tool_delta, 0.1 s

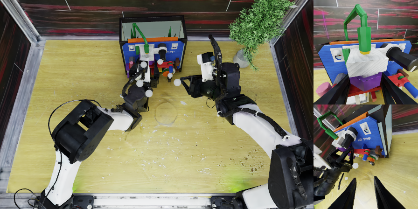R 118 692 418, -61 48 63, 79 45 41, 39. L -30 703 499, 13 -8 99, 99 2 -13, 59. Camera 857, 1 91 42, 100 -1 0

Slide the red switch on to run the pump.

R500500500500500500501 L509499499498501498499
